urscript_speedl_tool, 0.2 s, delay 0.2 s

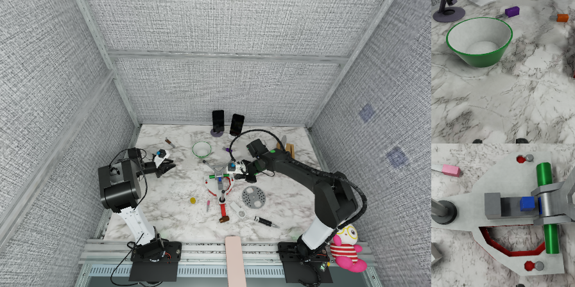R 121 774 397, -57 82 1, -7 -6 100, 0. L -207 802 488, 81 39 45, 47 3 -88, 23. Camera 882, 2 79 62, 100 -2 0

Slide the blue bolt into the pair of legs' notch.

speedl(in_tool([0.046, 0.002, 0.007, -0.08, -0.41, -0.06]), a=5) # right
rq_move(255) # right
speedl(in_tool([-0.004, 0.002, 0.001, 0.00, 0.00, 0.00]), a=5) # left
rq_move(197) # left
